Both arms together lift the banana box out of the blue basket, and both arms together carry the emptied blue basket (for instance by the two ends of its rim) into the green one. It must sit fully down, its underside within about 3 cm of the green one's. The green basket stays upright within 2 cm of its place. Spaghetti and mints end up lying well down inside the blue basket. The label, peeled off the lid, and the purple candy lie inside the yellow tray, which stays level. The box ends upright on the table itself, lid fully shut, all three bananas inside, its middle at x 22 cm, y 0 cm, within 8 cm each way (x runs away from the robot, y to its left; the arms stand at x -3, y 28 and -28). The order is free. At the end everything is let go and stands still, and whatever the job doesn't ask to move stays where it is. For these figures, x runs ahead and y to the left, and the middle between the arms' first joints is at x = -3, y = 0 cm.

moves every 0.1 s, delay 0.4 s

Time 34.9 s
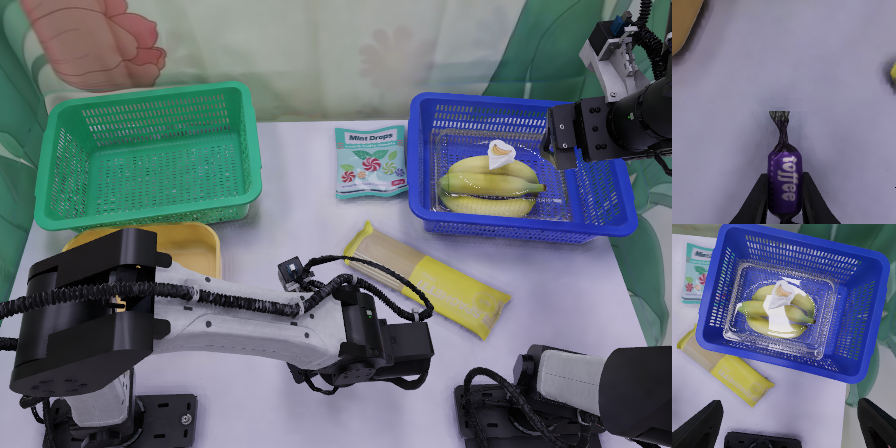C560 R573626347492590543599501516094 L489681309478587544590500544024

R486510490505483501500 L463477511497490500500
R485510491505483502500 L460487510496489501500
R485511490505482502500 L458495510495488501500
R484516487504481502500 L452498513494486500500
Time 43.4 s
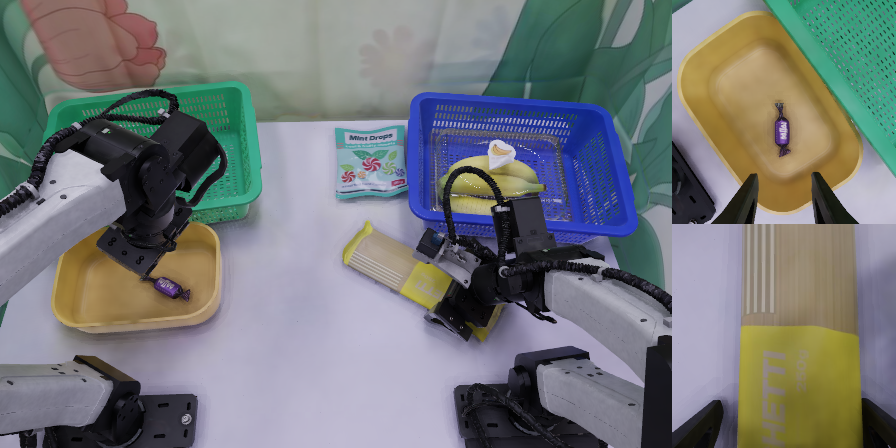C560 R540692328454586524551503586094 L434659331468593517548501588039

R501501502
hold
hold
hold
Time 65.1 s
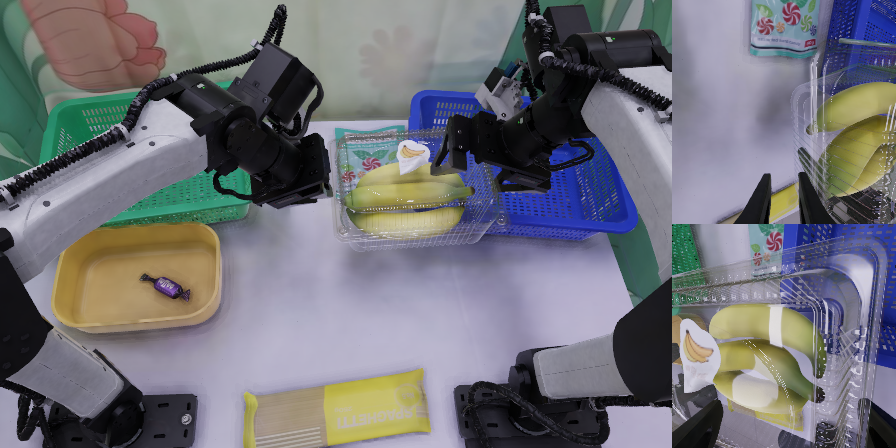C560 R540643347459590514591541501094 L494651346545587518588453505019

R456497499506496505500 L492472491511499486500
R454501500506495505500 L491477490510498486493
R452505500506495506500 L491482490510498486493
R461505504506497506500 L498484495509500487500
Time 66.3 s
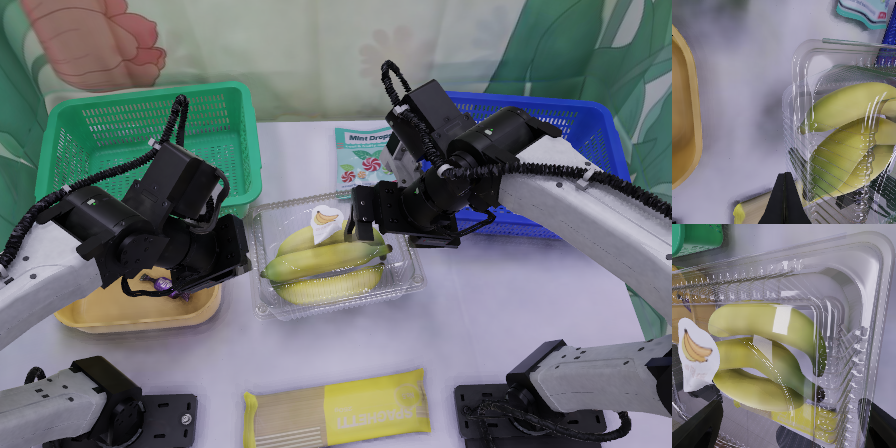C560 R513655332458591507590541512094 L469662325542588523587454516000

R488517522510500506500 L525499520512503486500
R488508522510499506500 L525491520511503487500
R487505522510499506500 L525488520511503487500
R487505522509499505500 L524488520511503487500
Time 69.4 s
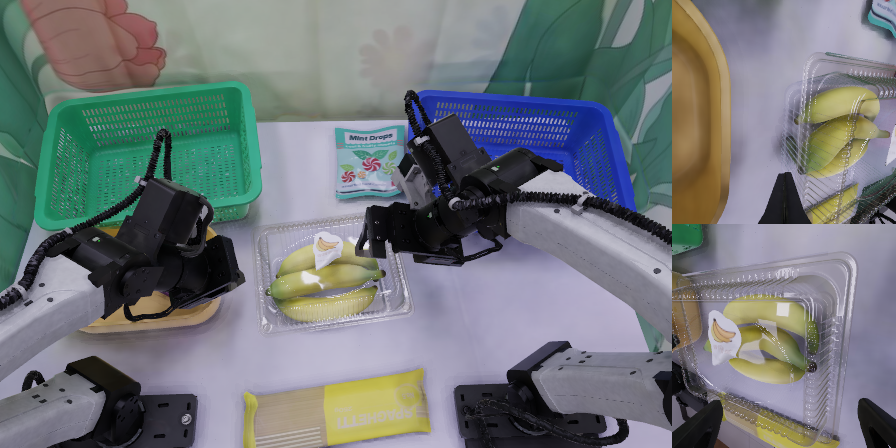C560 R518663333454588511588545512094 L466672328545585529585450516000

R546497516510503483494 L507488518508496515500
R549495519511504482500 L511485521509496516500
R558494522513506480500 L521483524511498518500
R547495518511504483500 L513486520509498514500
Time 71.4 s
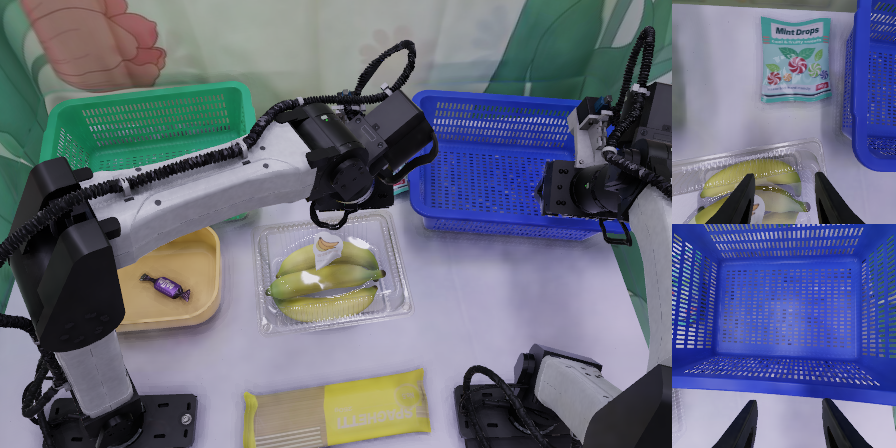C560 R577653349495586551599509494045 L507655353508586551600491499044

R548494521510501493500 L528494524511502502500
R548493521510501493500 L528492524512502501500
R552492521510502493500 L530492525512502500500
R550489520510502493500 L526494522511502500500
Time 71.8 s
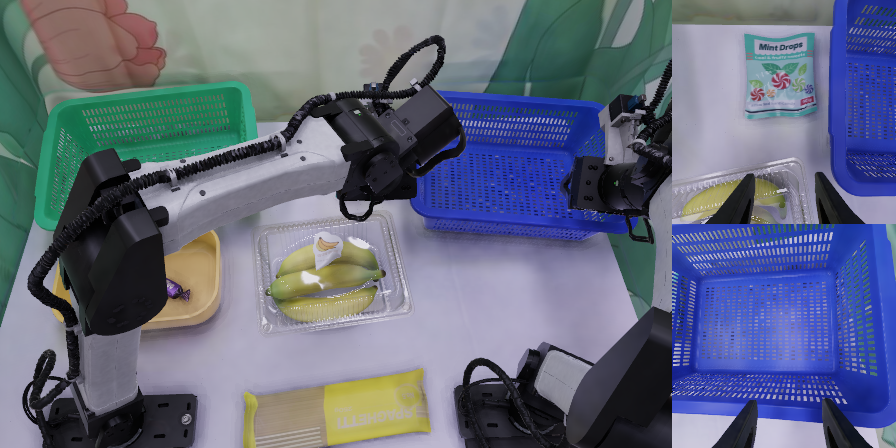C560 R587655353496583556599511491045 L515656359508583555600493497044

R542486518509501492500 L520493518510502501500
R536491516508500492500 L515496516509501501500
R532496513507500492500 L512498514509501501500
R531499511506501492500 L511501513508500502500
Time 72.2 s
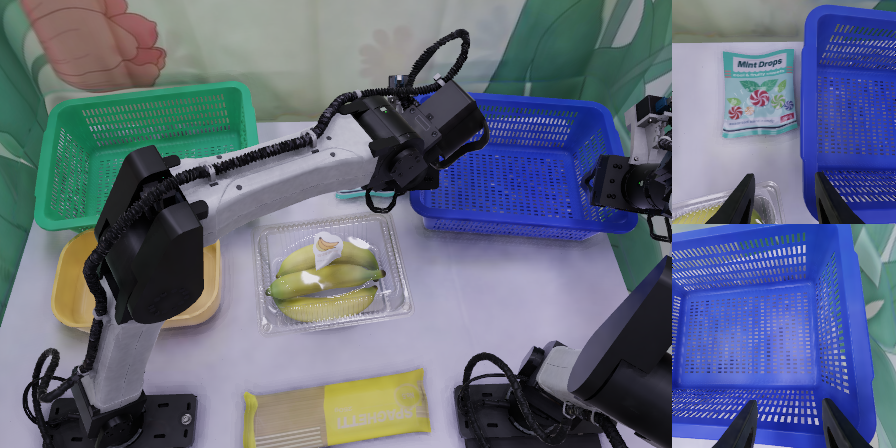C560 R596657356495580559598514489045 L523657364510580559599491494044

R530501510505502492500 L510502512508500502500
R528503508504502492500 L509503511507500502500
R527506506503502493500 L508501510507500502500
R527509504502502494500 L508501510507500502500
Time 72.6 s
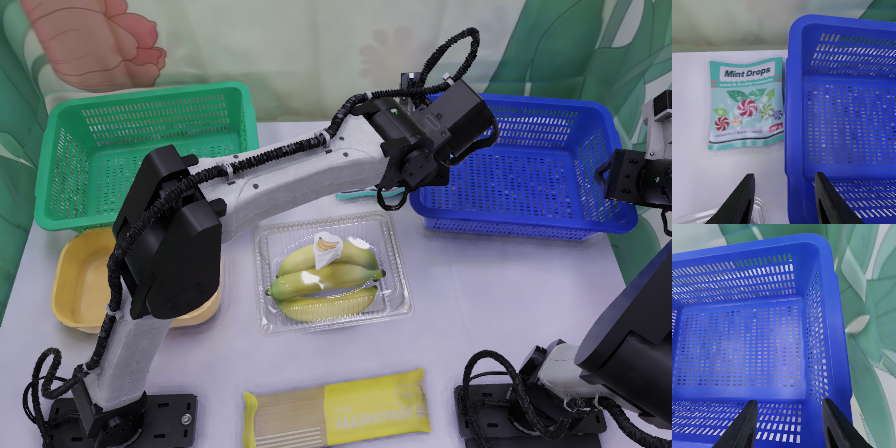C560 R601657359495577563598515490045 L527658367512578561599490492044

R526510504502502494500 L507502510507500502500
R524508503501502494500 L505501509507500502500
R521505502501502494500 L504499508506499503500
R521503502501502494500 L502499507506499503500
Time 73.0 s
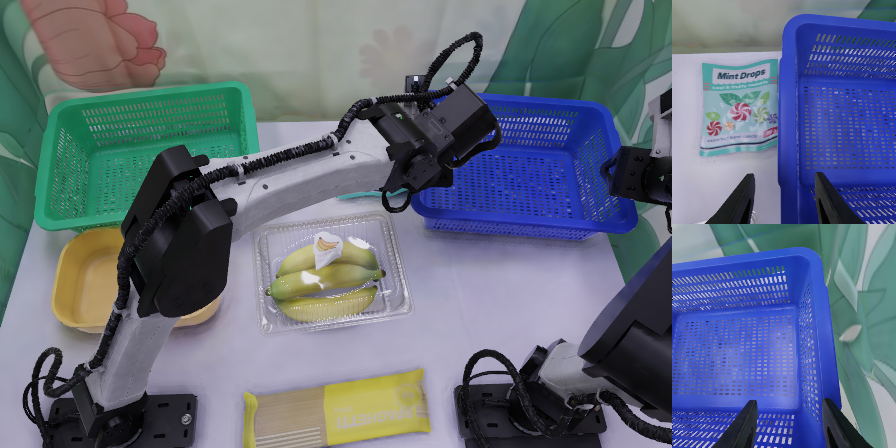C560 R603657361496575566598514490045 L529660368513577562599490492044

R520503502501501494500 L501500506505499504500
R520503501501502494500 L501499506505499503500
R520503501501502494500 L501499506505499503500
R517503501500502495500 L501498506505499503500
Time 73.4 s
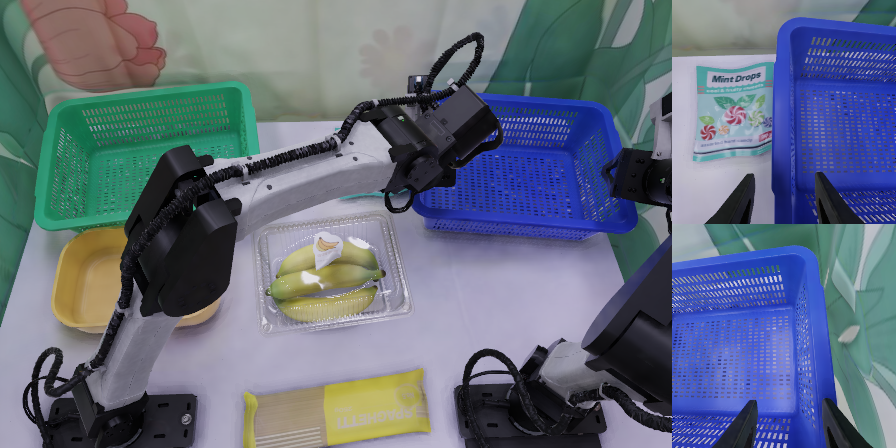C560 R605658361496575566598514489045 L530660369514577563599489491044

R511502501500501496500 L502495505504500501500
R507501500500500497500 L502494504
R505500499 L501495502
R503500499 L501496501
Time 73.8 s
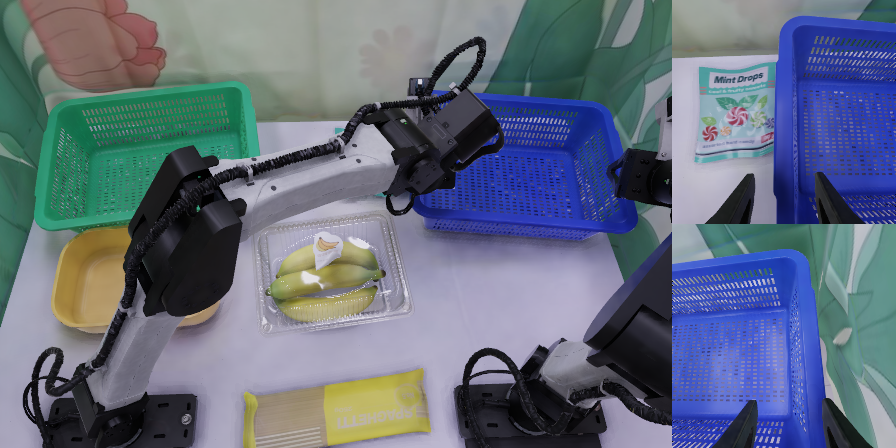C560 R607659362498574567599513489045 L530662369512576564599492492044

L500497500
L500498500
hold
hold
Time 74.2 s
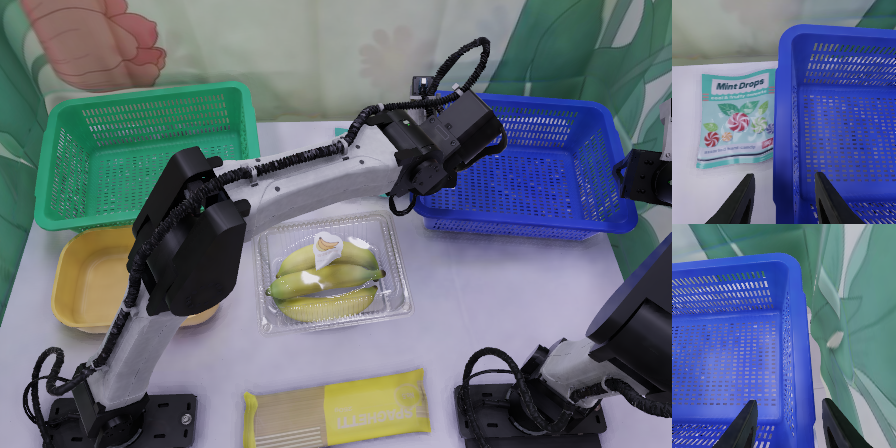C560 R609659362500573568599510489045 L530661370511574566599493491044

R501507502 L501505500
R503513503 L501511501
R502512503 L501512501
R502513502 L500518500
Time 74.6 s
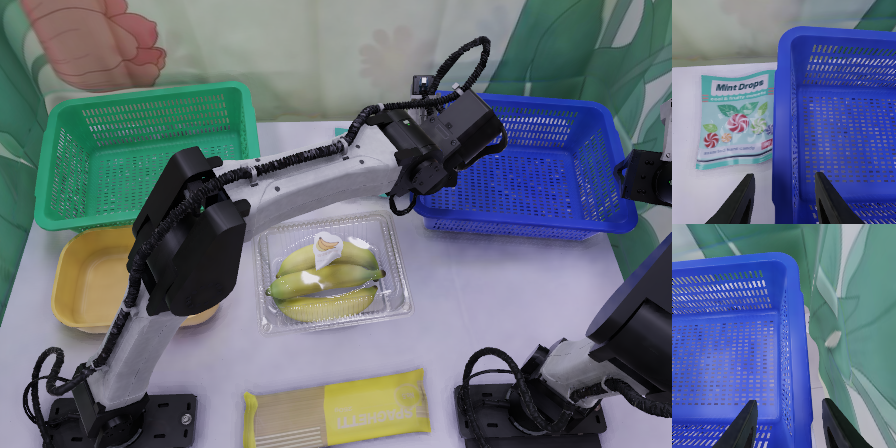C560 R610659362501574568599509489045 L530661370511574567599493491044

R502511502 L498524499498499503500
R502512503 L496528498498499503500
R501510502 L496527498498499504500
R501508501 L495527498498500504500
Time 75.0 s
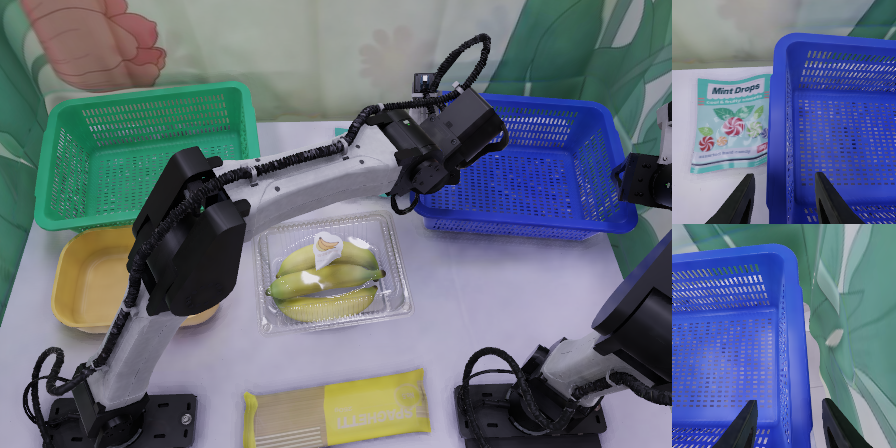C560 R610662363500574567599510489045 L532660371513572568599490491044

R500507501 L496525498498500503500
R500509501 L495526498498499503500
R500510500 L495527498498499503500
R500509500 L495526498498499503500
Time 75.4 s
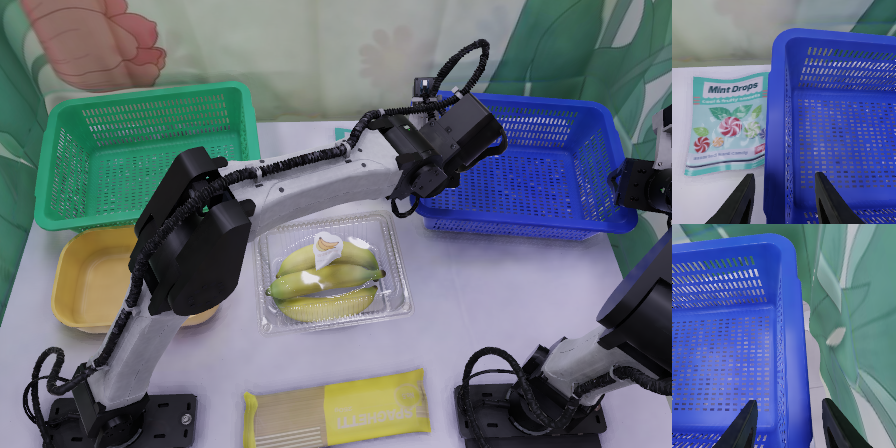C560 R611666363500574567599510489045 L532662372513572568599490491044

R499506500 L495524497497499504500
R500503501 L494522497497499504500
L494519497498500503500
L494517497498499503500
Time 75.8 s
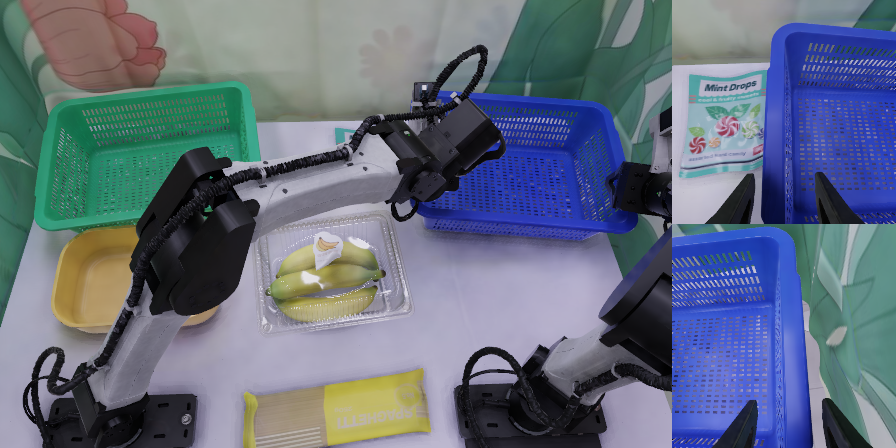C560 R611668363500574567599510489045 L532664372514572568599490491044

L494516497498499503500
L495514498498499503500
R499502499 L495514497498500503500
R498502499 L495513498498500503500
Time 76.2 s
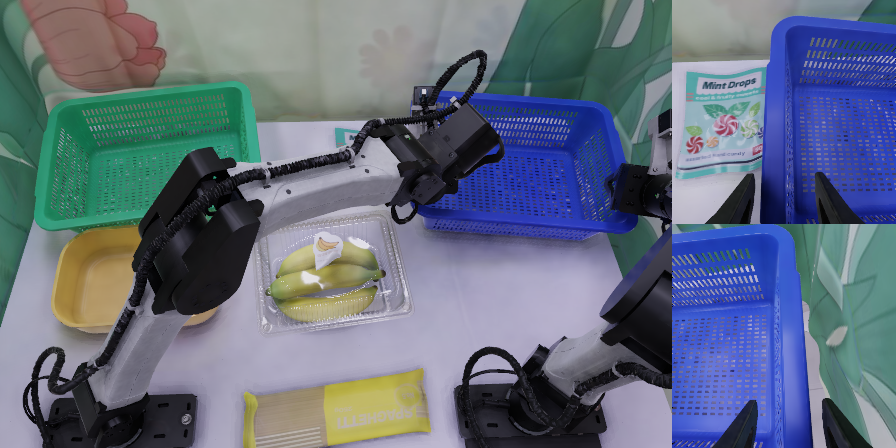C560 R611669363501574567599509489045 L532666372513572568599490491044

L497509499
L500503500
hold
hold
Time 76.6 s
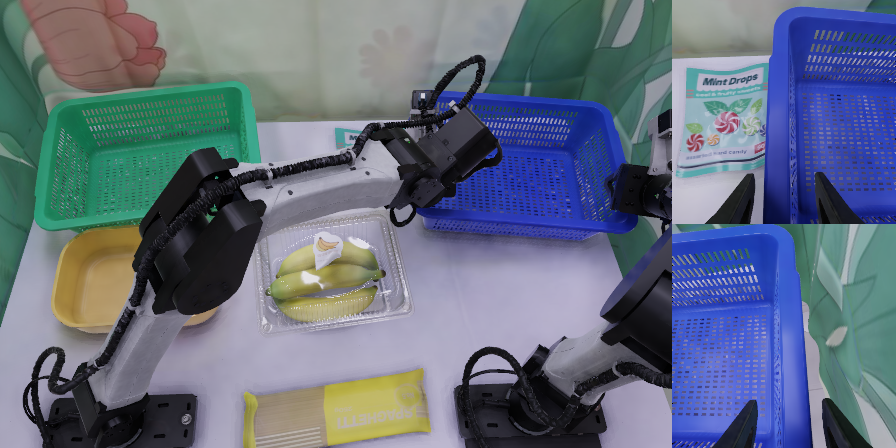C560 R611669363501574567599509489045 L531669371512573567599492491044

hold
hold
hold
hold
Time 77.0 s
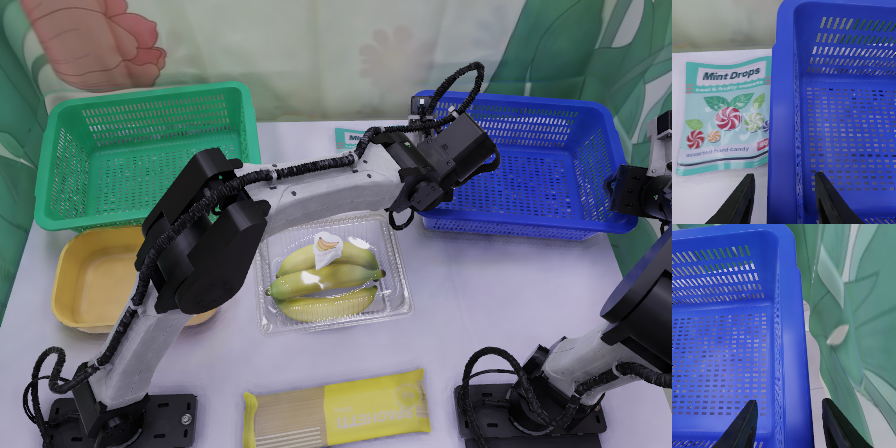C560 R611669363501574567599509489045 L531671371511574566599493491044

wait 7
R500499500500500500460 L500499500500500499460
R500499500500500500460 L500499500500500499460
R500499500500500500475 L500499500500500500477
R498500500500500501481 L502499499500500499480
R498500500500500501481 L501499499500500499480
R498500500500500501481 L502499499500500499480
R498500500
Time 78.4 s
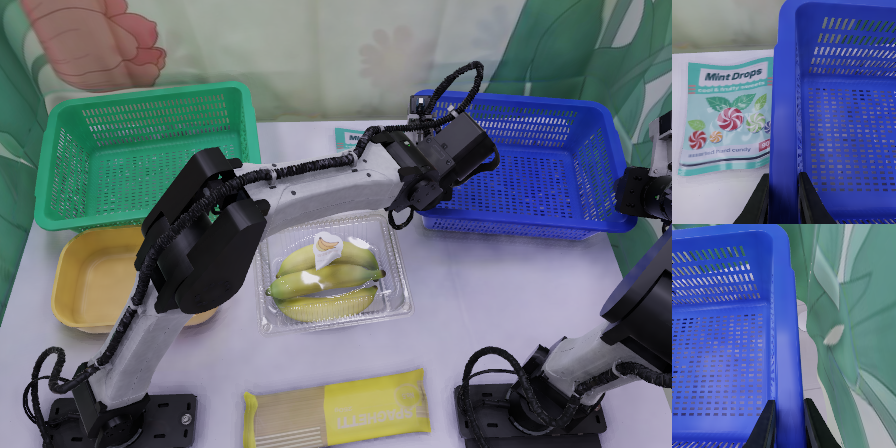C560 R612669363502574567599508488020 L531671371510574566599494492021

R498500500
R498500500
R498500500
hold
R498500500
R498500500
hold
R495485500 L499485499
R493471500 L496470499
R488455500 L491454500
R484441502 L487441500
R476433503 L478433500
R470434502 L473431499
R464439500 L467434498
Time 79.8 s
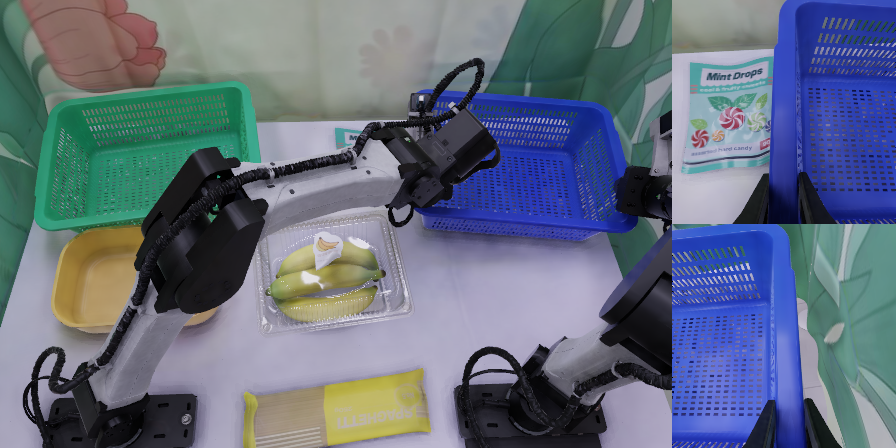C560 R612668362502575566599509487020 L530669371510575565599494491021

R461443498 L463438498
R456454499499500502490 L459451497
R454464499 L457461497501501500490
R460474498 L463473497
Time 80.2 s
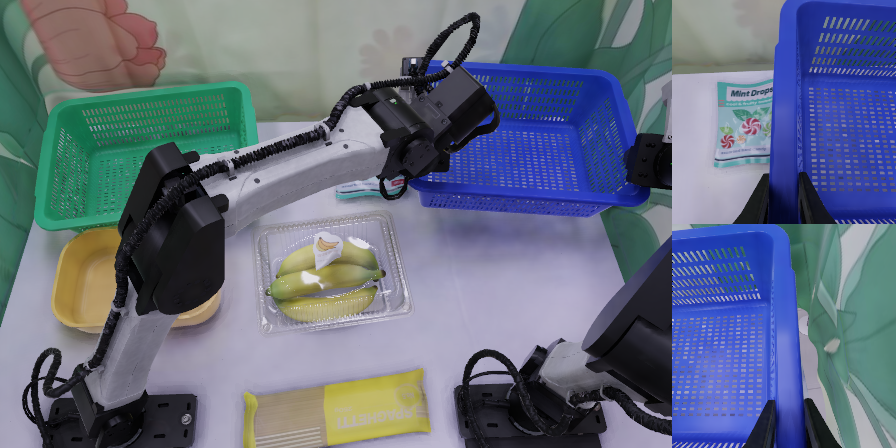C560 R607650364502574568599507489020 L525652372510575566599493493021

R461484499499500501490 L464484497501501498490
R461487501 L464490498502501497490
R459488503500500499490 L462492500502500497490
R458489503 L461491502504501497490
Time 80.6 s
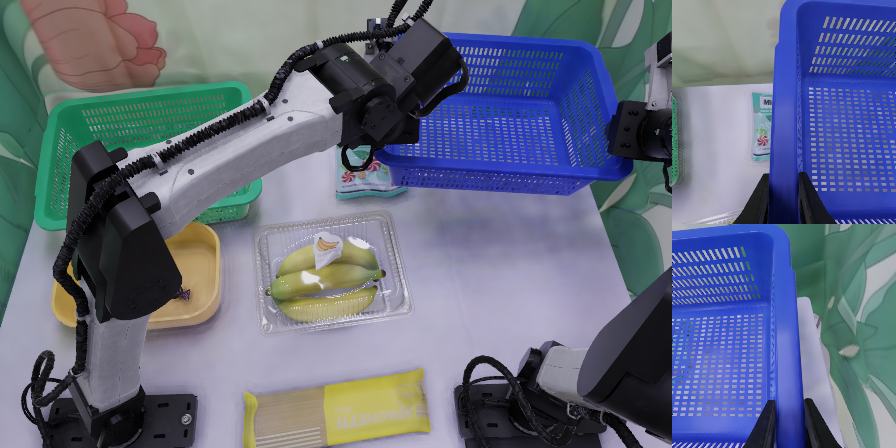C560 R593638365500574568599509491020 L512639371507575566600495495021

R459490504502501500490 L462492504504502497490
R460491504503501499490 L464493504505502497490
R460492505503502500490 L464492505505502498490
R460491506503501499490 L463492506506502498490
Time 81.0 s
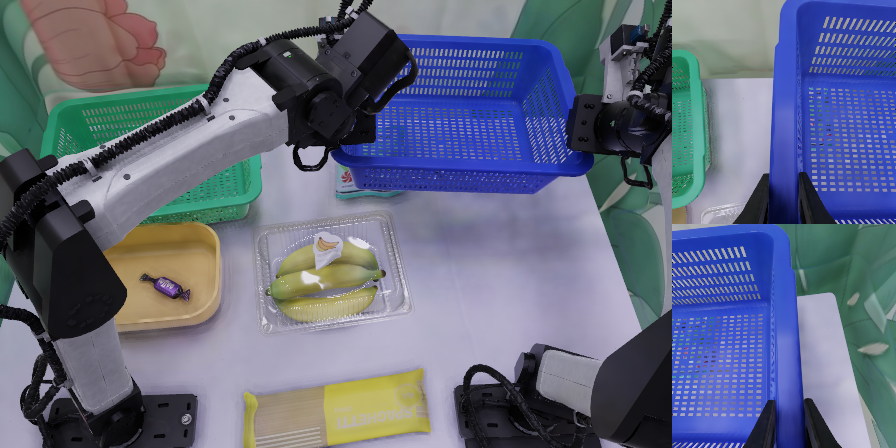C560 R579637366497576565599509494020 L498637369505577564600495499021

R461490508504501499490 L464491507506502497490
R460490509505501499490 L464492507507501497490
R460490512505501499490 L463491508507501497490
R459490515505500499490 L463492508507500497490
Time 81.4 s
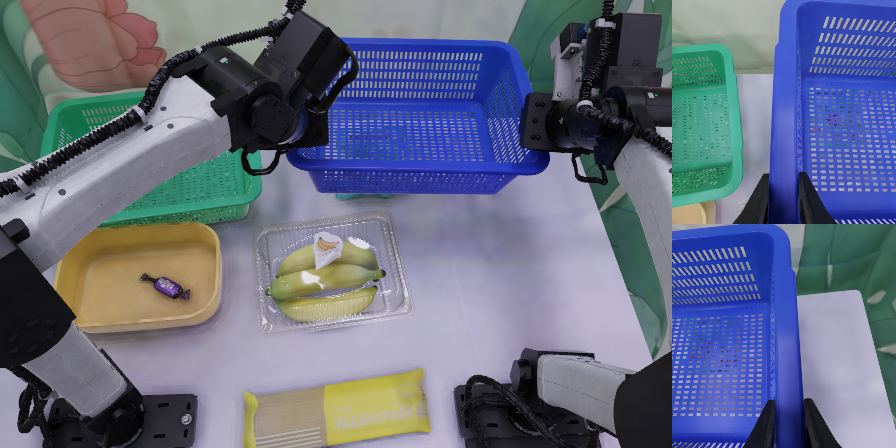C560 R565637366496577564600509496020 L483638368504578563600495501021

R458488517505500499490 L462491509507500497490
R458484519506500498490 L463489510508500496490
R459482519507500498490 L463487511509500496490
R458483518507500498490 L463487510509501496490
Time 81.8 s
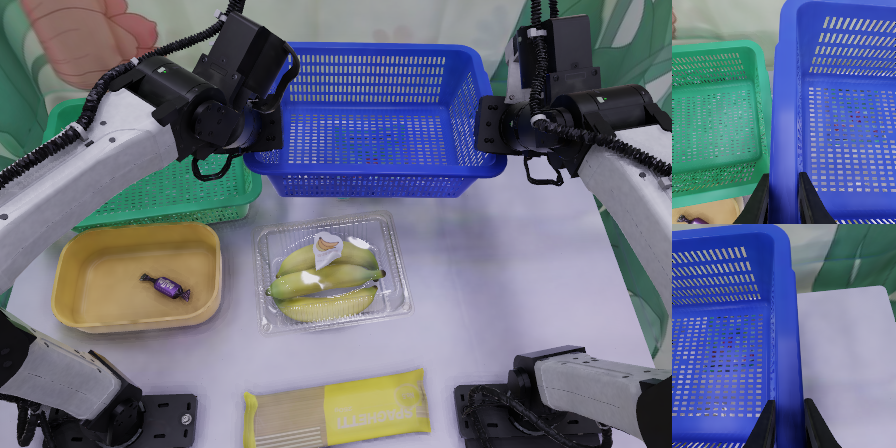C560 R551638366495577563600509497020 L469639366503579562600495502021

R457484517507500499490 L463488510509501497490
R457484517507500499490 L463488510509501497490
R457484517507500499490 L463488510510501497490
R456484518507500499490 L463488510510501497490
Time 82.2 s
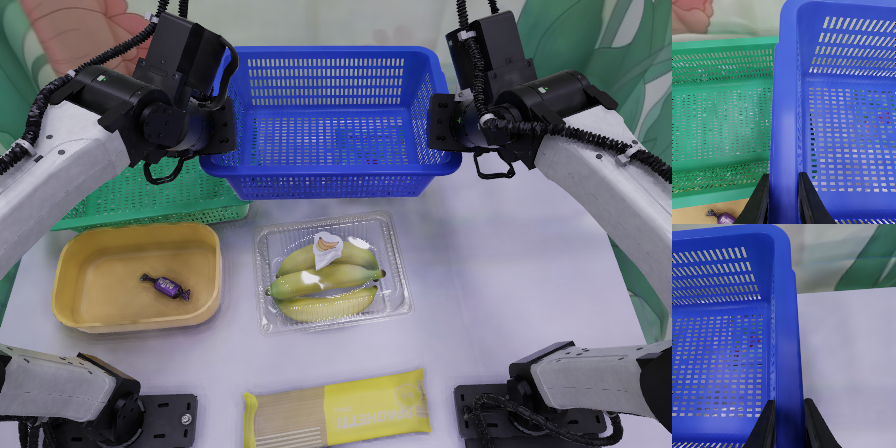C560 R537639368493578562600509500020 L455639366501579561600495505021

R456485517506500499490 L463489509509501497490
R456486516506500500490 L463489509509501497490
R456486515505500500490 L463490508509501497490
R456487514505500500490 L463490508509501497490
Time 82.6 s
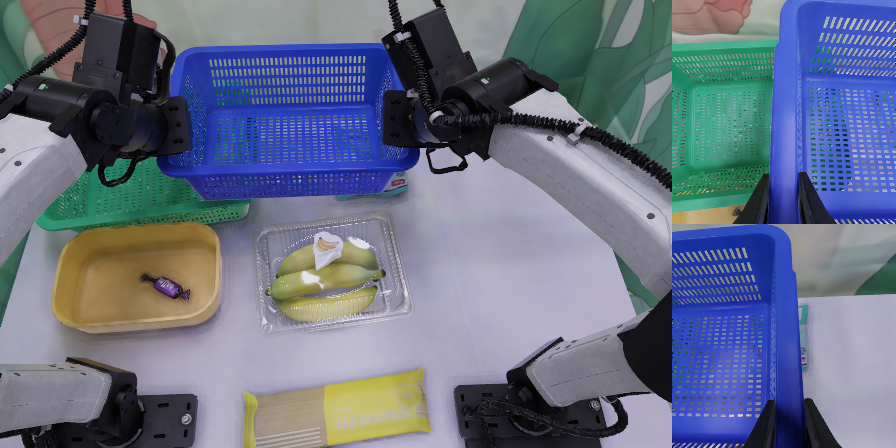C560 R523638370492578563600508503020 L441639366500579561600495508021

R455486514505500500490 L462490508509501498490
R455487513505501500490 L462489508509501498490
R455487512505501500490 L462490508509501498490
R455488512505501500490 L462490508509502499490
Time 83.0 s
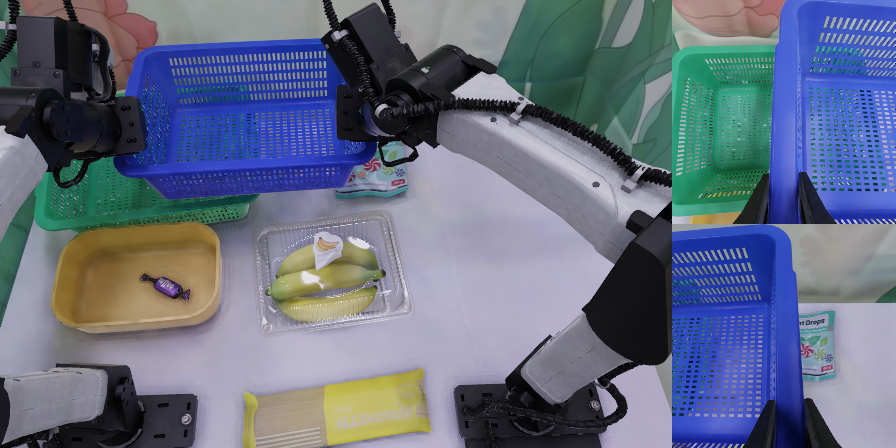C560 R508638372490577563600508506020 L427639366498579561599494511021

R455489512504501501490 L462491509508502499490
R456491512504502501490 L463491511508503499490
R455492513504502502490 L462490513508503500490
R454490513505502502490 L461488513509503501490
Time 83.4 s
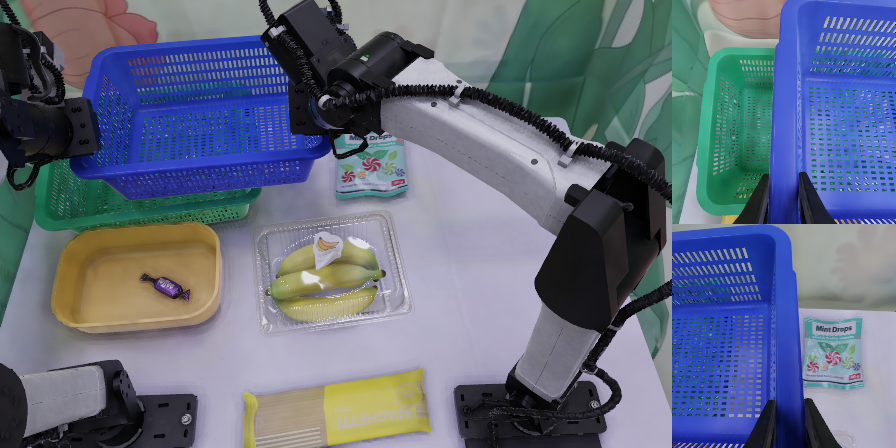C560 R494637374488577563599507510020 L412639365497579562599493514021

R461489511505503502490 L468486513509503501490
R466499509505503503490 L474496512509504501490
R471508507504504503490 L477505511509504501490
R479520506504504503490 L484517510508504501490
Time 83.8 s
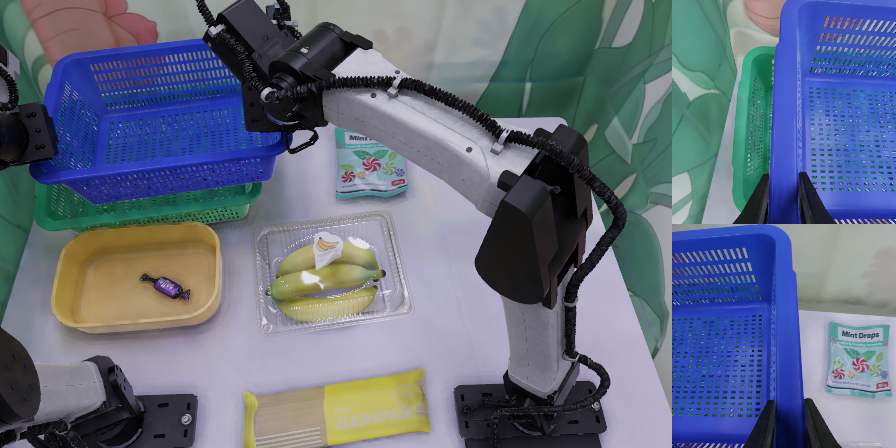C560 R479638376487577562599505513020 L398641364496579561598491518021

R483529507505503502490 L490526510509504501490
R489534507505503502490 L496530510508504501490
R492530508505503503490 L498525511509503501490
R494518509507503503490 L500513512510503501490
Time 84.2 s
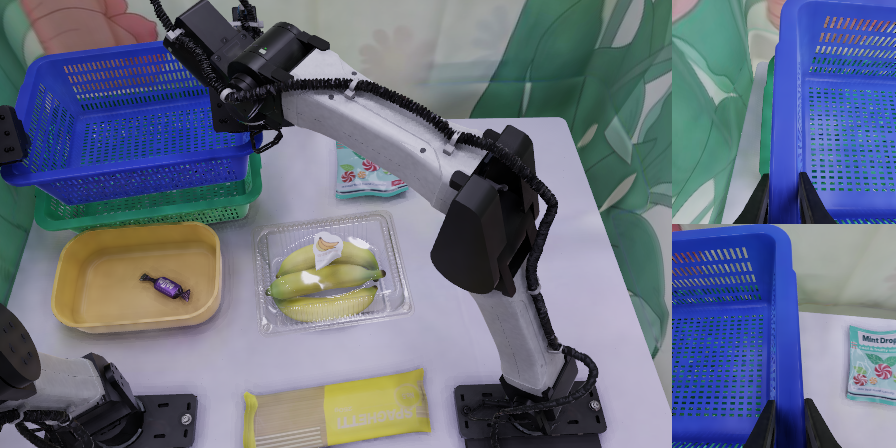C560 R470640377487577562599505514020 L389643364496579562598491518021

R496510507507503502490 L501506510510503501490
R497506506507503502490 L502504509510503500490
R498504505506503501490 L503503508510503500490
R498500504506503501490 L504500508509504499490
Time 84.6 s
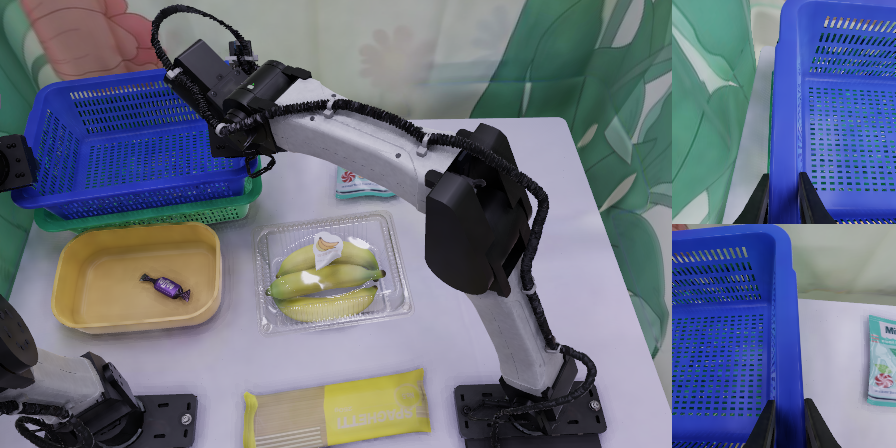C560 R467653376487578561599506514020 L387656364495580560598491519021

R499499504506503501490 L504499508509504499490
R499499503506503501490 L504499507508504499490
R499500502506503500490 L505502506508503499490
R500500502505503500490 L505503506508503498490
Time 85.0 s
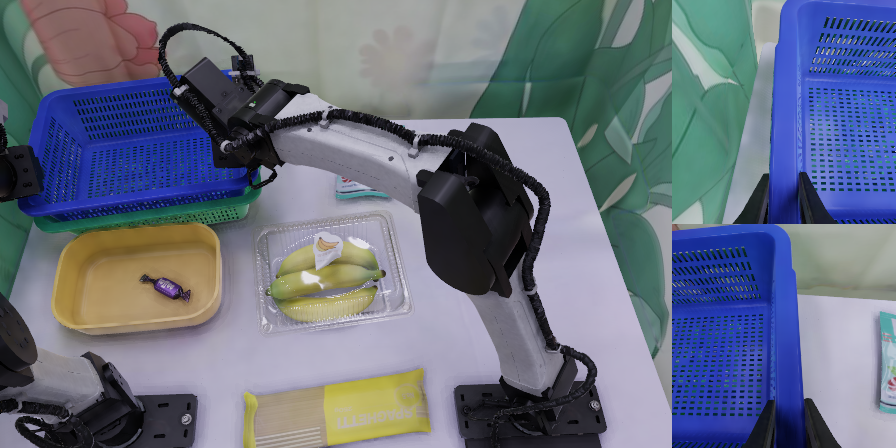C560 R467658377486578561599507514020 L386660364494579561598493519021

R500501501505503500490 L505504505507503498490
R500500501505503500490 L505503504506503498490
R500499501504503499490 L505502503505503498490
R500498500503503499490 L506502502505503498490
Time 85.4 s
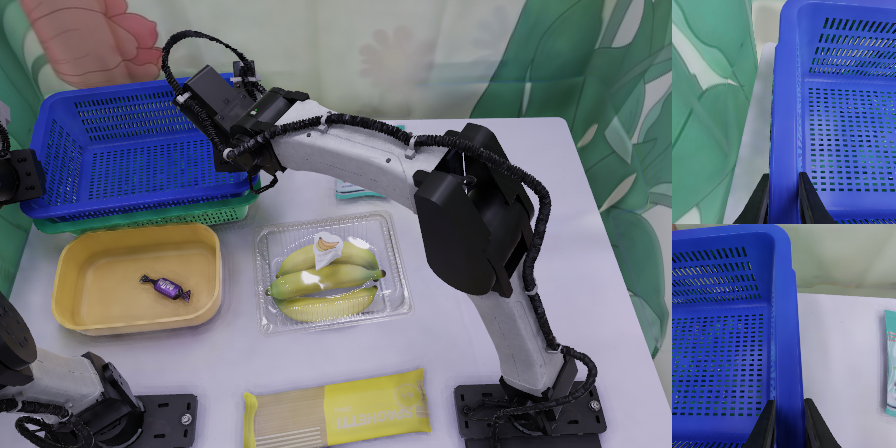C560 R467660377485577562599508514020 L386662364494578563598493518021

R500498500503502499490 L506502502505503498490
R500498500503502499490 L506502502505503498490
R500498500503502499490 L505502502504503498490
R500498500503502499490 L505500502504502498490
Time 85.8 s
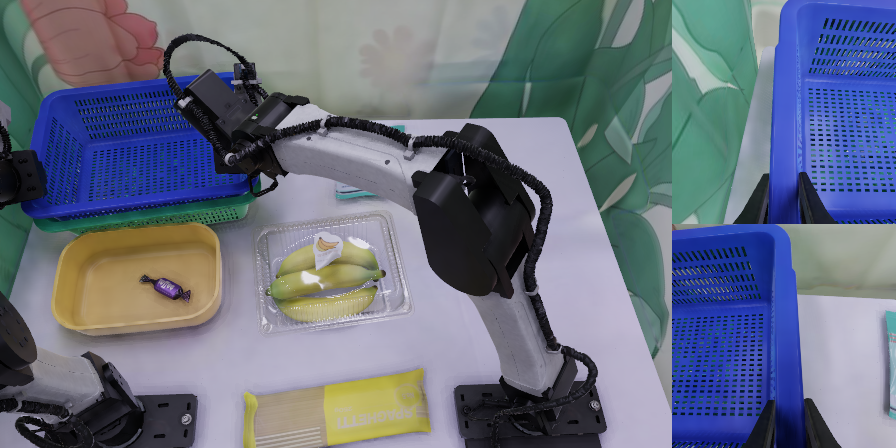C560 R466661377485576563599508514020 L386662365494576564598493518021

R500498501502502500490 L505498502503502498490
R500498501 L505498502502502499490
R500498501 L505498502502502499490
R500498501 L505498502502502499490
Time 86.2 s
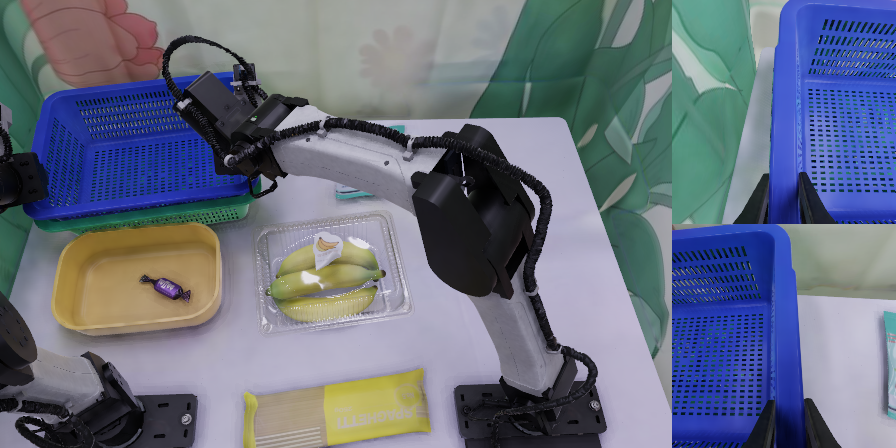C560 R467661377486576564599507513020 L386663365494575566598492517021

R500498501502502500523 L505497502502502499522
R500498501502502500523 L505497501502502499522
R500498501502501500519 L505498501502502499519
R503498505
R506499508 L499500498
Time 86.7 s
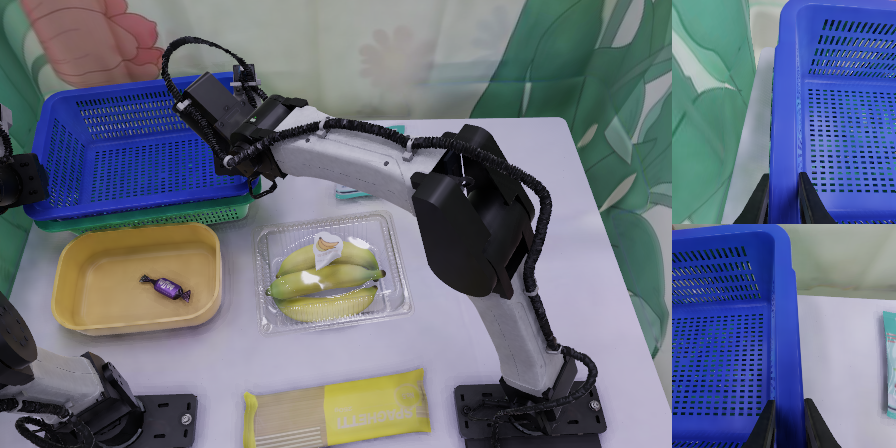C560 R467661377486575564599507513021 L386664365495575566598492517022

R505499507 L498499498
R505483500 L500482493
R507468495 L502467488
R520464492498500501500 L510462480497504502500
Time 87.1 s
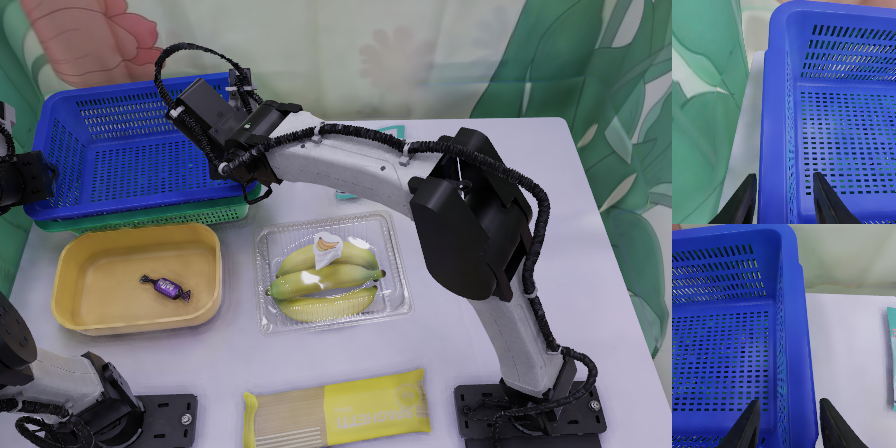C560 R465661375486575565599508512041 L387663366498574568598490515041

R533461491497501504500 L517463475495509503500
R542463490496501506500 L523474472492512503500
R547479491494501506490 L527489468488514503540
R545495491491500506490 L530497469487515503540
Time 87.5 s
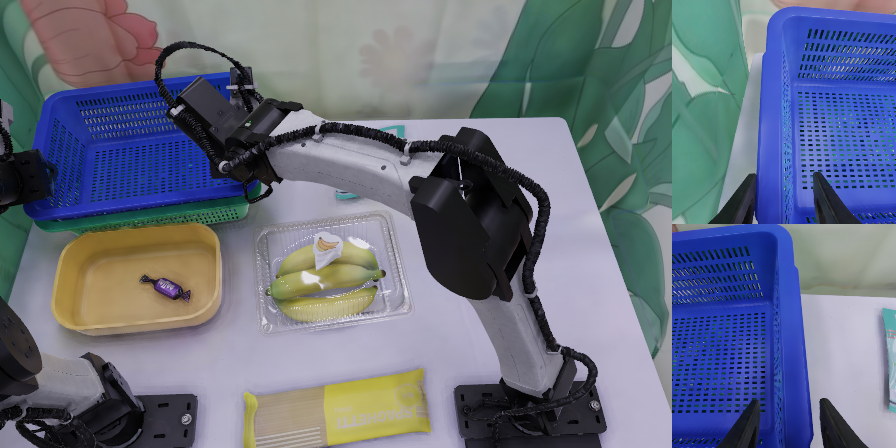C560 R466660375487575565599507512041 L388659364497573568598490515041

R542507490490499506494 L531500470487516503533
R526505492492497506500 L523499476490513503513
R523499494494497508500 L521497476491513504507
R524495496496496510500 L523496475491514504500
